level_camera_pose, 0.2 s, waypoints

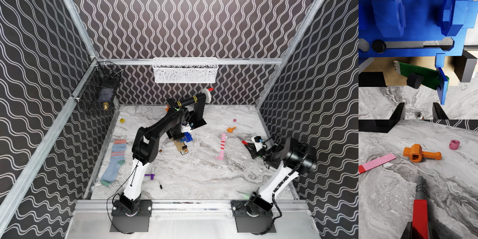R 454 887 494, -49 38 78, 84 -1 54, 16. L -19 825 507, -2 100 1, 42 1 -91, 32. Camera 900, 0 78 63, 100 0 0
R613722374451538578584499554016 L495706377498600501542501409032

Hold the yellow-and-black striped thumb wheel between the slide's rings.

R614722374451539578584498554000 L488700372500600506543505410048
